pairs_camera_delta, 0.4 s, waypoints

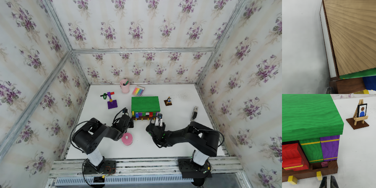R 126 200 896, 9 -46 88, 99 11 -4, 9. L -85 208 946, 27 -19 94, 95 -11 -29, 0. Camera 884, 0 -64 -77

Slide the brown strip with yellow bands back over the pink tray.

R: position x=+4 y=+8 z=-18 rotation rx=-1.2 ry=+3.3 rz=-1.5 grip=+1 | L: position x=+2 y=+1 z=+1 rotation rx=+0.1 ry=-1.3 rz=-1.5
